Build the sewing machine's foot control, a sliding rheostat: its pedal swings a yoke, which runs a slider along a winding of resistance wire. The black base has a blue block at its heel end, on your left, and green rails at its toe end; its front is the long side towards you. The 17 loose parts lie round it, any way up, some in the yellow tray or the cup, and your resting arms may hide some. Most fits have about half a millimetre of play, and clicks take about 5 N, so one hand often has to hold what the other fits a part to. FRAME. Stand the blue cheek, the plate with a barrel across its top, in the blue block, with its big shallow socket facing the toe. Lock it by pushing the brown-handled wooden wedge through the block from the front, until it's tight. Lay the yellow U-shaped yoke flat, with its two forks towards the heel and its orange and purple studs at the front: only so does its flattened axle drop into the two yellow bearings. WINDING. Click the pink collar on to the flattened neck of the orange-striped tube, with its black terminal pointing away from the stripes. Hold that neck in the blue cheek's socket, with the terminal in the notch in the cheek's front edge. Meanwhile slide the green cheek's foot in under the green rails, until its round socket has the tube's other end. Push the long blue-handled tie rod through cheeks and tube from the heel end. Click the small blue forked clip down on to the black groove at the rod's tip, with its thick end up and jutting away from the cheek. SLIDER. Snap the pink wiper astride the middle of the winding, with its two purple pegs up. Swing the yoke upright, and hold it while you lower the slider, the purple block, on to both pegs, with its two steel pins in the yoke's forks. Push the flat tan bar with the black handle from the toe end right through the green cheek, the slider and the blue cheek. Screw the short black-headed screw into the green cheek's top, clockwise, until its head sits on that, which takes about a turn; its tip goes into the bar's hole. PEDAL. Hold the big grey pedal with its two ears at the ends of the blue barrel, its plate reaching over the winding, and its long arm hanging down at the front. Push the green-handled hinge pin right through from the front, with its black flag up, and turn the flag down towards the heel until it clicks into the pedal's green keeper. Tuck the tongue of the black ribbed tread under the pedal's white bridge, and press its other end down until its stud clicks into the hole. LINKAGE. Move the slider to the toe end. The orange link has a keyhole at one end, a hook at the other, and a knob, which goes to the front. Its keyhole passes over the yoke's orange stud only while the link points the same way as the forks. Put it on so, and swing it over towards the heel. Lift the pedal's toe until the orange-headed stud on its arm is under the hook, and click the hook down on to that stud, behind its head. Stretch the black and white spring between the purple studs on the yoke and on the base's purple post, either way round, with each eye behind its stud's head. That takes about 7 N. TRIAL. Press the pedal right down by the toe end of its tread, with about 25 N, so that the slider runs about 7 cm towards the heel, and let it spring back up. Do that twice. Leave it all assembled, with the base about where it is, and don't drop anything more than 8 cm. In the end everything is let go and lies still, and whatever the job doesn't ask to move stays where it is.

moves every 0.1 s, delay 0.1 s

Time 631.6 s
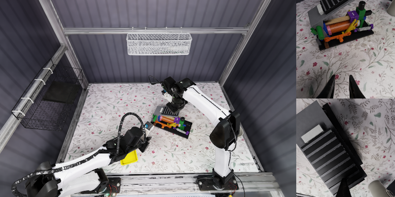C551 R542676364509598518581482556000 L502686329555562556571500429024

R503504492497499500500
R503503492497499500500
R502504492497499500500
R502503492497499500500
R502503493497499499500
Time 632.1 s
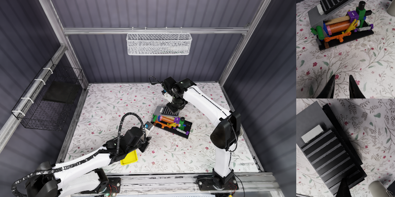C551 R542676364509598519581482556000 L502686329555562556571500429024

R502503494497499499500
R502503495497499499500
R502503495497499499500
R502502496
